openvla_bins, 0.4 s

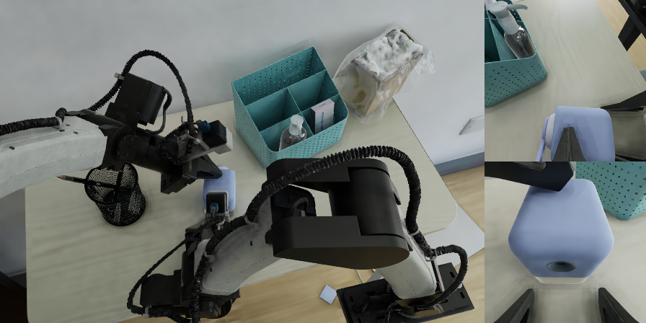R -38 116 783, 3 -46 88, 100 0 -4, 62. L -48 20 752, 76 29 58, 6 86 -51, 0. Camera 739, 1 -53 -85

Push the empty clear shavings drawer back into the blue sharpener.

127 131 91 128 128 129 216 126 115 107 128 128 128 109
